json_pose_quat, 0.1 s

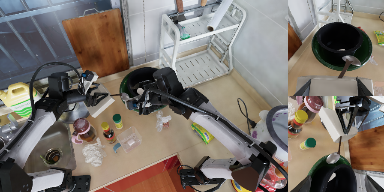R 265 -27 300, 40 73 -55, 71 13 69, 78. L 343 126 254, 48 -77 -41, -84 -54 4, 60. Camera -112 -47 875, 55 -2 -83, -5 -100 -1
{"right": {"position": [0.265, -0.027, 0.300], "rotation": [0.021, -0.459, -0.753, -0.472], "gripper": 0.078}, "left": {"position": [0.343, 0.126, 0.254], "rotation": [0.275, 0.744, -0.390, 0.467], "gripper": 0.060}}

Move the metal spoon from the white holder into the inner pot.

{"right": {"position": [0.261, -0.023, 0.295], "rotation": [0.034, -0.452, -0.758, -0.469]}, "left": {"position": [0.331, 0.118, 0.270], "rotation": [0.299, 0.702, -0.439, 0.475], "gripper": 0.050}}
